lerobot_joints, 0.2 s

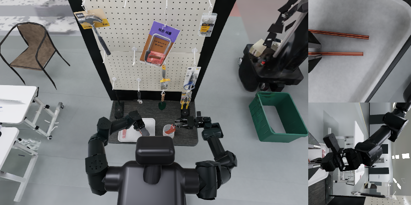R joints -21 -35 30 -65 -37 -15 80, 455 -152 228, 2 100 -9, 100 -2 1, 24. L joints -61 21 -103 -58 -27 -6 -54, 501 140 24, 14 8 -99, -54 84 -1, 14. Camera -160 -28 1394, 56 3 -83, 3 -100 -2
{"right_j1.pos": -21.0, "right_j2.pos": -34.5, "right_j3.pos": 30.3, "right_j4.pos": -65.1, "right_j5.pos": -37.4, "right_j6.pos": -15.3, "right_j7.pos": 80.0, "right_grip.pos": 23, "left_j1.pos": -61.3, "left_j2.pos": 20.9, "left_j3.pos": -103.3, "left_j4.pos": -57.9, "left_j5.pos": -27.0, "left_j6.pos": -6.3, "left_j7.pos": -53.6, "left_grip.pos": 13}

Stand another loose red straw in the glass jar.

{"right_j1.pos": -21.0, "right_j2.pos": -34.5, "right_j3.pos": 30.3, "right_j4.pos": -65.1, "right_j5.pos": -37.4, "right_j6.pos": -15.3, "right_j7.pos": 80.0, "right_grip.pos": 23, "left_j1.pos": -60.6, "left_j2.pos": 19.7, "left_j3.pos": -103.7, "left_j4.pos": -55.5, "left_j5.pos": -27.0, "left_j6.pos": -7.1, "left_j7.pos": -53.1, "left_grip.pos": 2}
